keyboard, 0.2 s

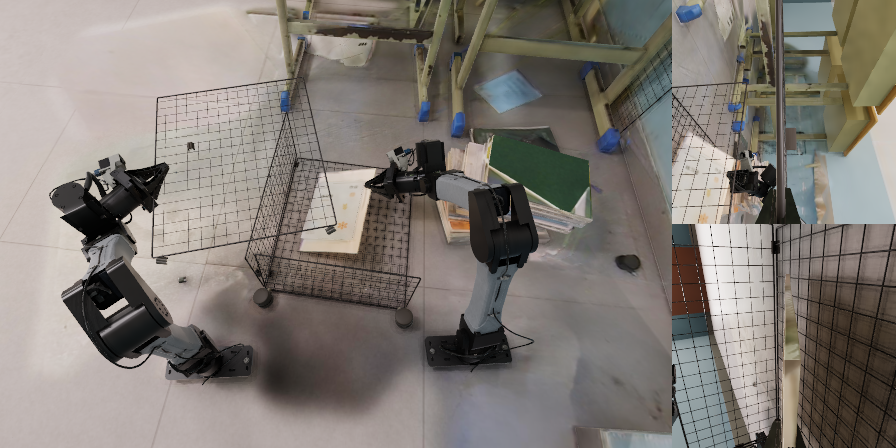R 95 854 562, -87 44 20, 44 90 -7, 5. L -382 676 489, 62 0 78, -1 -100 1, 3. Camera 960, 0 89 46, 100 0 0

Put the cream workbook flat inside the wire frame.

R> f10 w1 x5 L> x3
